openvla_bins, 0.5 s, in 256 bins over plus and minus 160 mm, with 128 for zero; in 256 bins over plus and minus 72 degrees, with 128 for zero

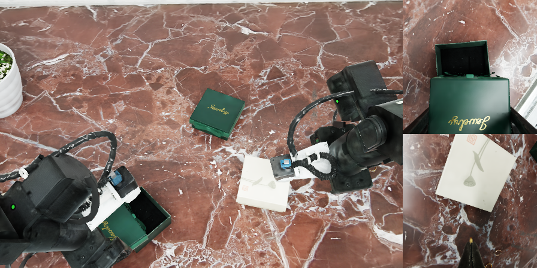R 200 64 732, -19 33 92, -18 -94 30, 2. L -147 156 688, 40 23 89, 63 63 -45, 84. Camera 727, 0 -55 -83

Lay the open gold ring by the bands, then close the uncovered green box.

187 139 166 138 133 144 0 128 129 130 127 127 128 220
